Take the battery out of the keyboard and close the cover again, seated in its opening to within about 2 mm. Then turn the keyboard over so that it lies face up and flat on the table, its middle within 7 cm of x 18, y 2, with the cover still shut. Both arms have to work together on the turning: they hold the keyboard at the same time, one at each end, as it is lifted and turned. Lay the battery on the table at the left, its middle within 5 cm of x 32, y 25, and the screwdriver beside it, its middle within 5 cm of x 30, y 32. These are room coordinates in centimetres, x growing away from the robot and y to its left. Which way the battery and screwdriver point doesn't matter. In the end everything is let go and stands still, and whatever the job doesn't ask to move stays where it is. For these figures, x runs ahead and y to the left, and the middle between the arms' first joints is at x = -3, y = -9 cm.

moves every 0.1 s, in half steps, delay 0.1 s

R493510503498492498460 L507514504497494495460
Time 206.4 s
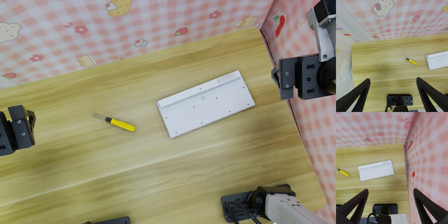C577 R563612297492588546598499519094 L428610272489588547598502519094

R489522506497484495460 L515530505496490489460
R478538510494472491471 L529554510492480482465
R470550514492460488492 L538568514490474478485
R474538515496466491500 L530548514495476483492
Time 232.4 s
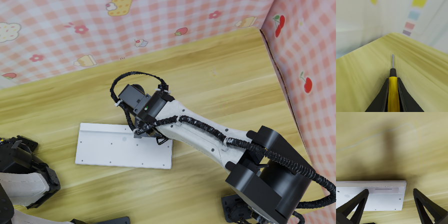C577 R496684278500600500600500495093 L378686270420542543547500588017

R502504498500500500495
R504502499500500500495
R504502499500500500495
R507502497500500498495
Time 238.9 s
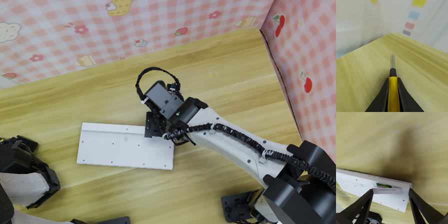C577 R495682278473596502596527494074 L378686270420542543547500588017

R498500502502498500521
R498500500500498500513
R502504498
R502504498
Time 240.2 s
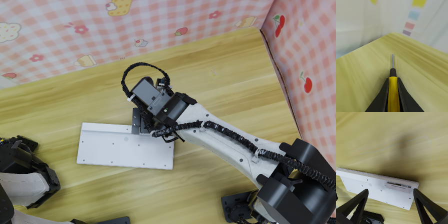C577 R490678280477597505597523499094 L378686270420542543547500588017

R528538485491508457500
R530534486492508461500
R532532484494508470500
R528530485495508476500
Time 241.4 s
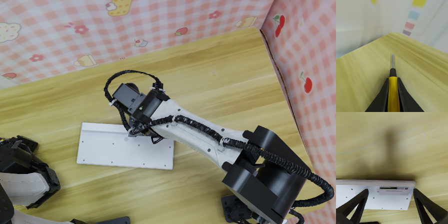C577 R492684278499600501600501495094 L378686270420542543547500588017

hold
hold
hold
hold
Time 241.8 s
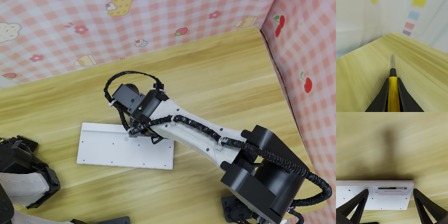C577 R493684278500600501600500495094 L378686270420542543547500588017

hold
R502500498
R503500496
R505500495
R508502493500502500500
R508500493
R508502493
R507502495
R507500495
R507500495
R507502495
R507502495
R505500495
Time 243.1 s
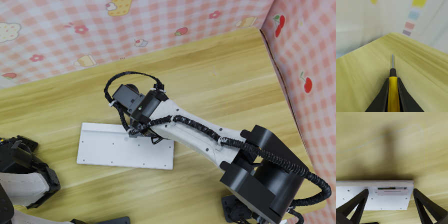C577 R493684278500600501600500494094 L378686270420542543547500588017

R505498497
R505498497
R503498496
R502498498
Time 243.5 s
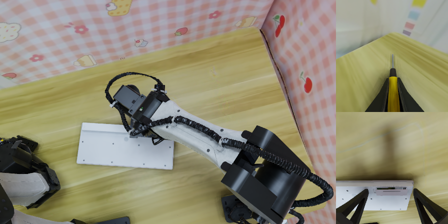C577 R493684277500600501600500494094 L378686270420542543547500588017

hold
R502498498500498500495
R502498500500498500495
R500498500500498500495
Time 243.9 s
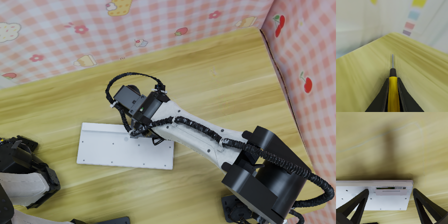C577 R493684277500600501600500494091 L378686270420542543547500588017

R500498500500498500495
R500498500500498500495
R500498500500498500495
R500498500500500500495
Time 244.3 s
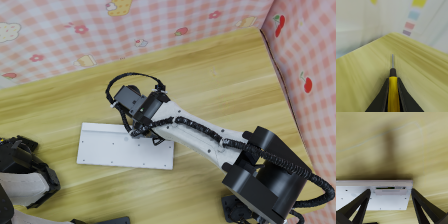C577 R493684277500600501600500494084 L378686270420542543547500588017

R500498500500500500495
R500498502500500500495
R500498502500500500495
R500498502502500502495
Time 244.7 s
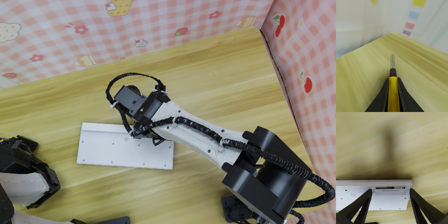C577 R494684277500600501600500494077 L378686270420542543547500588017

R498498502502500502495
R498498502502500502495
R498500502502500502495
R497498504502500502495
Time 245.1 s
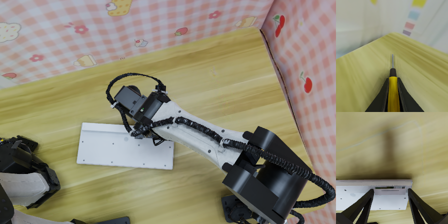C577 R494684277500600501600500494070 L378686270420542543547500588017

R495498503502500502495
R495498503502500502495
R495498503502500502495
R495498503502500502495
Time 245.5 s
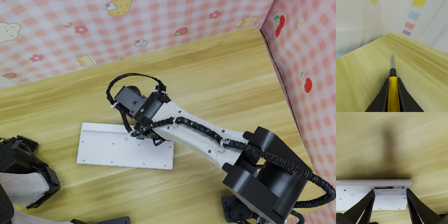C577 R494684277500600501600500494063 L378686270420542543547500588017

R495498503502500502495
R495500503502500502495
R495500503500500502495
R498500502500500500495
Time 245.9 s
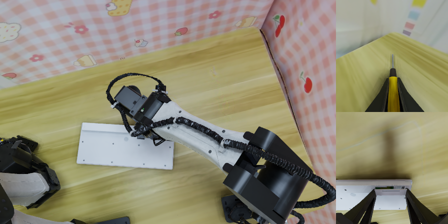C577 R494684277500600501600500494060 L378686270420542543547500588017

R498500502500500500508
hold
hold
hold
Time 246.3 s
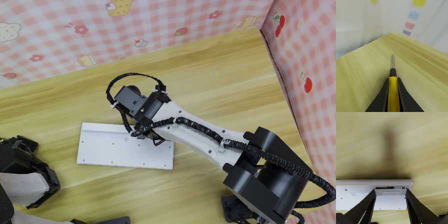C577 R494684277500600501600500494060 L378686270420542543547500588017

R500492502
R502486500
R500476500
R502466500
R502460500
R502458500
R503462495
R504468489
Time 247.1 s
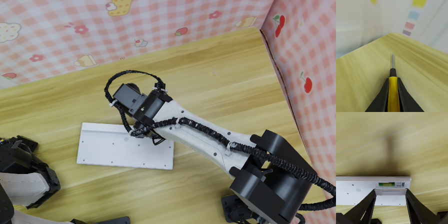C577 R493680277499600502600502494060 L378686270420542543547500588017

R505476477
R500480469
R500488461
R503496458
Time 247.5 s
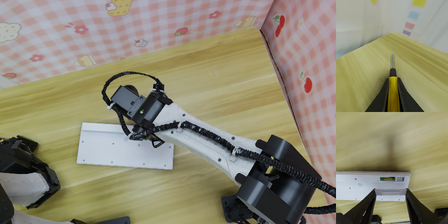C577 R492677275498600502600502496060 L378686270420542543547500588017

R509512459497506495500
R512524462497508493500
R509532475499508496500
R505532487500508498500
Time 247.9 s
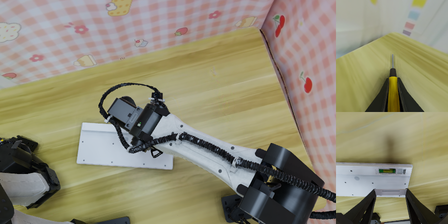C577 R493679269500600501600500497060 L378686270420542543547500588017

R501524496500508500500
R500524498500506500500
R500524498
R503528496
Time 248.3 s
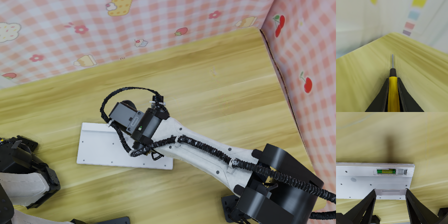C577 R492681269499600502600501496060 L378686270420542543547500588017

R505532497498506498500
R505534495499506496500
R507532495497506495500
R505530495497504495500
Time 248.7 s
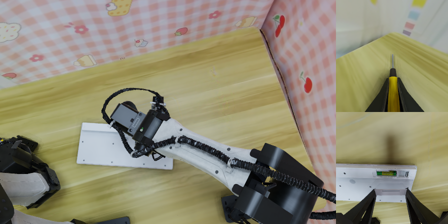C577 R492682269497600502600503496060 L378686270420542543547500588017

R505532495497504493500
R509530494497504493500
R510530492495504493500
R512530492496504491500
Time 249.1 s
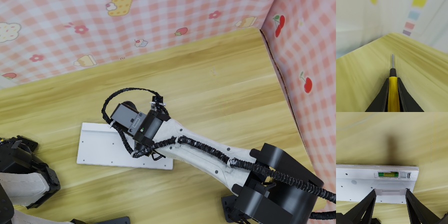C577 R492683269496600503600504496060 L378686270420542543547500588017

R510528492496504491500
R510526492496504491500
R509524494495504493500
R507516495497504495500
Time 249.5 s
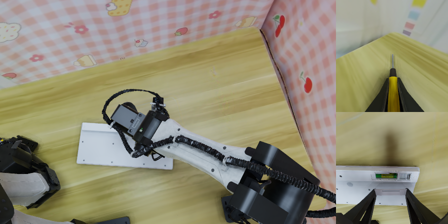C577 R492686268499600502600501495060 L378686270420542543547500588017

R504506499
hold
hold
hold
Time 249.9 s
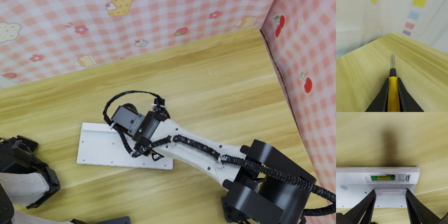C577 R493686268500600501600500494060 L378686270420542543547500588017

R500500500500500500514 L500490498
R500500500500500500514 L500478498
R500486500500500500509 L500452498
R500470500 L498428498
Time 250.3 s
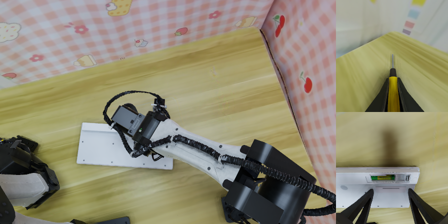C577 R493686268500600501600500493073 L378686269422545543548501588017

R506450501504490503500 L498406502501500504490
R512430502505482507500 L497388505504502509490
R517430508509468514500 L506396511498510508490
R522436511514458519500 L512406519492516507490
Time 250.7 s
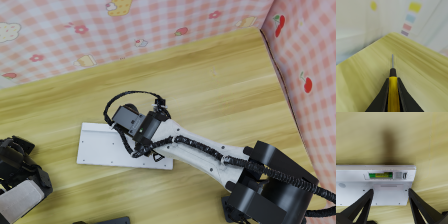C577 R494684268500600501600500497073 L381677268425551542550502587017

R533456509516450520500 L521418525485526503490
R534472513516448520500 L529428527479534502490
R523476519520446521500 L539436531477540501490
R512472521525444526500 L544440532477544501490
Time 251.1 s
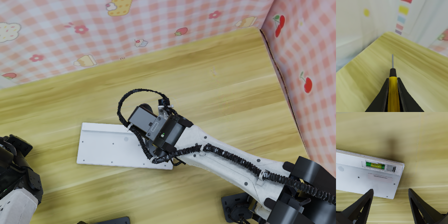C577 R501680267494600505598505517073 L386671268433560544559506580017

R508468522527444526500 L546440532479546502490
R508468522529444527500 L546436534481548502490
R507468524532444525500 L546432536483550503490
R505470524532442525500 L545430538485550501490
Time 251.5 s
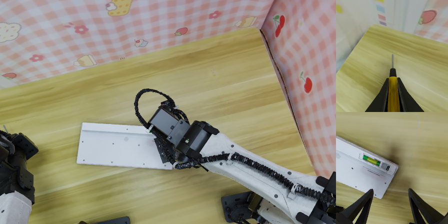C577 R507680268485598511591509540073 L395669270450573547576511564017

R506470522530440523500 L548432536487552501490
R503470523530440525500 L550432535490552500490
R502474521528438524500 L554434534492552498490
R502476519526438524500 L558432535495552497490
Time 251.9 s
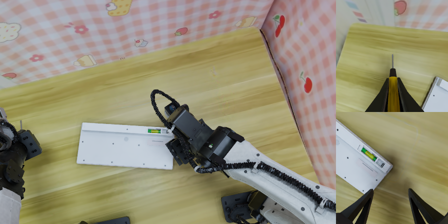C577 R513679270477596517579508561073 L404665272468583546589510544017

R498478518523436525500 L566434536495550493490
R496478518523434529500 L574438536495548487490
R493480515520436533500 L581448531493542482490
R489480512519438537500 L584458528492538480490
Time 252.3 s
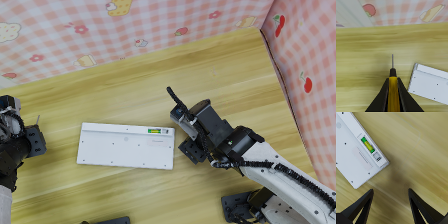C577 R519681272467593515560508579073 L418658275491589544598500520017

R481476510517446534500 L567468522495528485490
R478476510517450536500 L567468520495520485490
R478478510517452538500 L571468521493514484490
R482484508515456538500 L571468523493510482490
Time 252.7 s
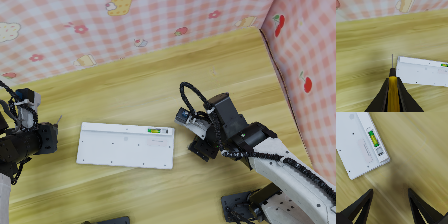C577 R521682273457590510545511588073 L429657274506593536599490510017

R482488507514458540500 L575470522491500484490
R483490505516460542500 L576476518487494485490
R483486505518462543500 L576476518486490487490
R482484507524464544500 L576478518486486489490
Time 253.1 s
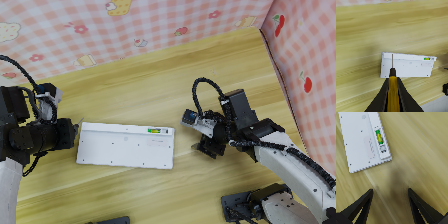C577 R523684274446584505532515594073 L443656274517595524598480508017

R482482508527466545500 L576480518483482492490
R484482509527468545500 L578482518483482494490
R483480511528470543500 L580484519482482498490
R483478513530474541500 L578486516481480502490
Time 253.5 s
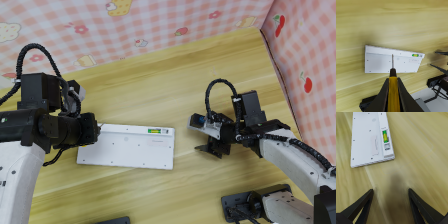C577 R524686274435576503520514597073 L457655274522597510596476516017

R483476511530476541500 L581486515481480504490
R484476509527480536500 L578488516480478508490
R484474509526482534500 L578492516478476510490
R484474507523484529500 L572496519480478510490
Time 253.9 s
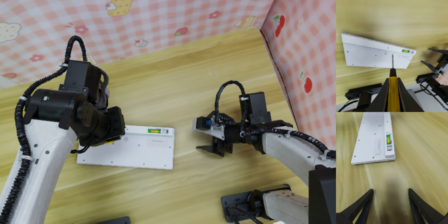C577 R524687275426568503512508599073 L472655273523597496594479526017

R486474507519488524500 L567504522480476510490
R485474505516490522500 L561508523482476508490
R487474505512492519500 L556510524482476507490
R487474503511492517500 L541504521491482504490
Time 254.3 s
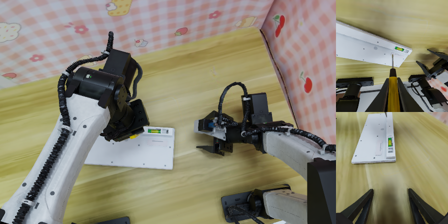C577 R524687275423564504508504600073 L483657274519596482592488538017

R487476503509494516500 L535504520494484501490
R489478504507494514500 L531502519494486499490
R491482502506496511500 L532504523494490499490
R495488503503498507500 L532506523496492499490
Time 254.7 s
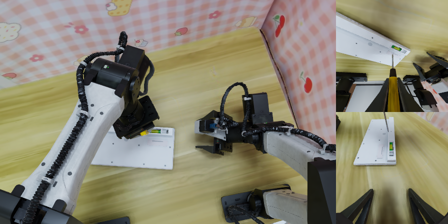C577 R523686275420560504506501600073 L487659275520595476588493547017

R498492502 L529504518498494500490
R498496502 L521500517
R500498502 L521498517502496498490
L521502519500496498490
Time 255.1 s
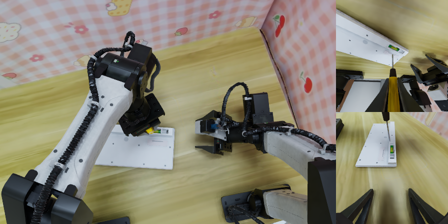C577 R522685275418558504505501600073 L490661276521594472586496551017

L525504519498496500490
L523504519
L517500516
L512496513506502499490
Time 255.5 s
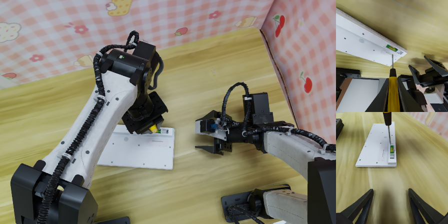C577 R522685275418558504505501600073 L492662276522593469584498553017

L509494514507502497490
L509494514509504498490
L509494514509504498490
L507496514506504499490
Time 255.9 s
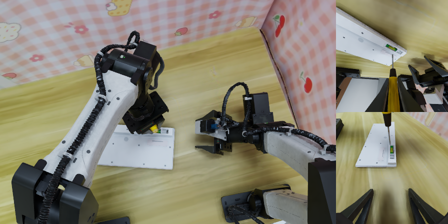C577 R522684275418558504505500600073 L492662277522593469584498554017

L506498511506504499490
L502500509
L499504504
L499504504
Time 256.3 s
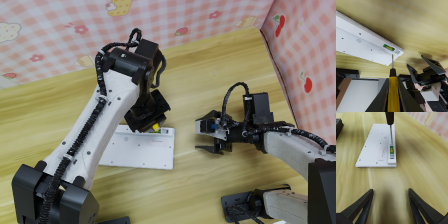C577 R522684275418558504505500600073 L493661278522593471585496553017

L499504504
L499504504
L499504504
L499504504
L499502504
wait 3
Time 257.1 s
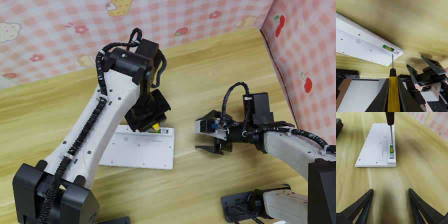C577 R522684275419558504505500600073 L494662278523593471585496552017

L498506498
L497512495
L495512493
L494516489
L494516489
L496514489
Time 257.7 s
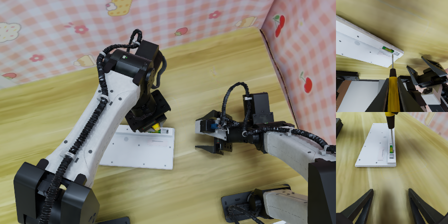C577 R522684275419558504505500600073 L494663278523593471585495552017

L496510491
L495506493
L495504493
L496502491
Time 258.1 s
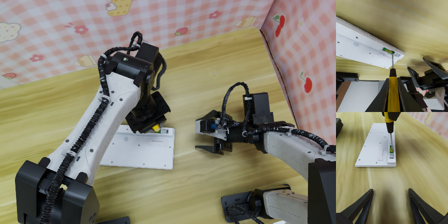C577 R522684275419558504505500600073 L494665278523593472585495552017

L496502491
L496500491
L496500491
L495498493
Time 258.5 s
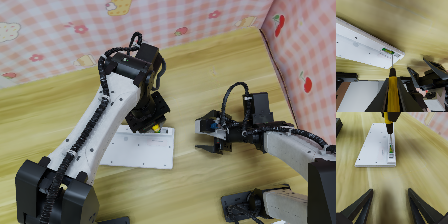C577 R522684275419558504505500600073 L493666278522593471585496552017

L497496495
L498494498
L500492500
L500492500
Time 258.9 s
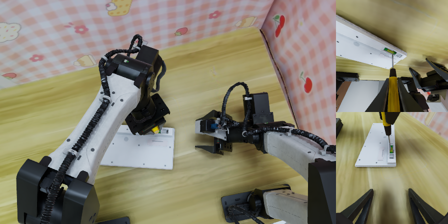C577 R522684275419558504505500600073 L493666277522593470585497552017

L500492502
L500492500
L500492500
L500494500
hold
